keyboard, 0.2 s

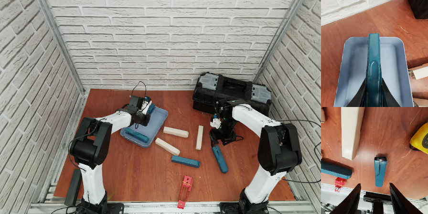R 296 786 422, -7 98 -16, 98 10 18, 60. L -76 799 593, 28 78 56, 89 0 -46, 25. Camera 877, 1 77 64, 100 -1 0

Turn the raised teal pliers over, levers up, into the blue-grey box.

R> f7 s9 k2 q1 L> r4 w2 k1 x25
